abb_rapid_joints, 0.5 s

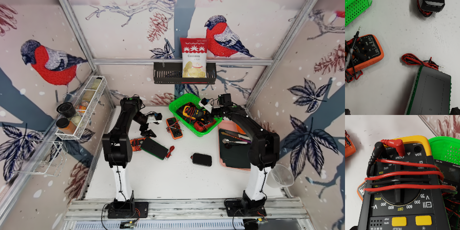R joints 11 117 102 -35 -46 -40, 485 -97 198, 30 78 -54, 93 -37 -3, 71. L joints -2 120 116 -89 41 96, 382 177 188, -9 -64 -76, -99 12 2, 88. Camera -91 91 887, 64 -2 -77, -1 -100 1
T_ROB_R: MoveAbsJ [11.0,116.7,102.0,-35.0,-45.5,-39.6], vmax, fine, tool0;
T_ROB_R: g_MoveTo 70.8;
T_ROB_L: MoveAbsJ [-2.5,119.6,115.6,-89.2,41.2,95.6], vmax, fine, tool0;
T_ROB_L: g_MoveTo 88.4;

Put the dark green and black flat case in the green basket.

T_ROB_R: MoveAbsJ [9.1,131.4,112.3,-12.5,-26.5,-14.5], vmax, fine, tool0;
T_ROB_R: g_MoveTo 29.6;
T_ROB_L: MoveAbsJ [-0.5,115.1,96.3,-80.1,23.4,113.1], vmax, fine, tool0;
T_ROB_L: g_MoveTo 89.4;
